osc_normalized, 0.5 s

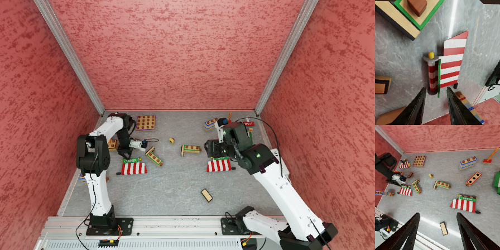R 258 -155 293, 61 37 -70, 27 -93 -25, 68. L 335 280 58, -30 -3 -95, -95 -8 31, 39. Camera -122 -36 893, 63 -1 -77, -1 -100 1

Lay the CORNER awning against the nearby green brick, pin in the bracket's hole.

[0.000, 0.000, 0.000, 0.000, 0.000, 0.000, -0.49, 0.000, 0.001, -0.001, 0.000, 0.000, 0.000, 0.18]
